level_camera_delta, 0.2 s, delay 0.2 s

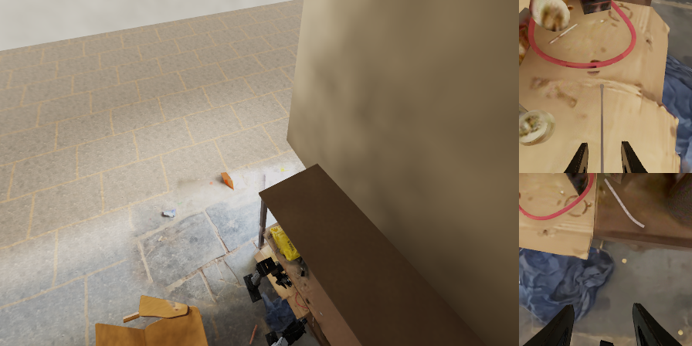R 277 2109 166, 38 87 31, 63 0 -78, 54. L 227 2203 465, 55 65 -52, -66 -4 -75, 31. Camera 2218, 0 80 60, 100 0 0

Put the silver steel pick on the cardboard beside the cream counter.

R500500500500500500499 L489467509499500498522
